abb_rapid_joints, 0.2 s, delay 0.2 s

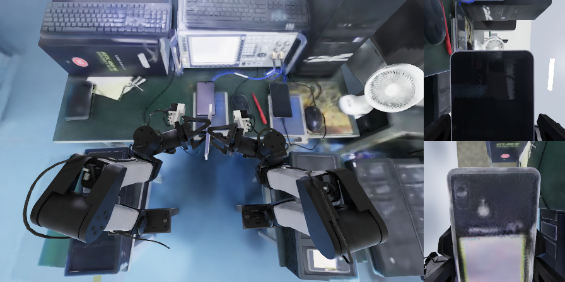R joints 12 86 12 72 -57 89, 255 -25 434, 36 93 -1, -2 0 -100, 80. L joints -20 96 20 78 53 -92, 277 -8 436, 30 -95 0, 0 0 100, 91. Camera 58 -6 997, 30 -3 -95, -4 -100 2
T_ROB_R: MoveAbsJ [12.0,86.0,12.2,72.2,-56.7,88.6], vmax, fine, tool0;
T_ROB_R: g_MoveTo 80.1;
T_ROB_L: MoveAbsJ [-19.6,95.9,20.3,77.5,52.6,-91.5], vmax, fine, tool0;
T_ROB_L: g_MoveTo 91.4;

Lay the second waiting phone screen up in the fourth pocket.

T_ROB_R: g_MoveTo 67.5;
T_ROB_L: MoveAbsJ [-19.6,96.8,20.4,78.0,52.4,-91.7], vmax, fine, tool0;
T_ROB_L: g_MoveTo 92.0;
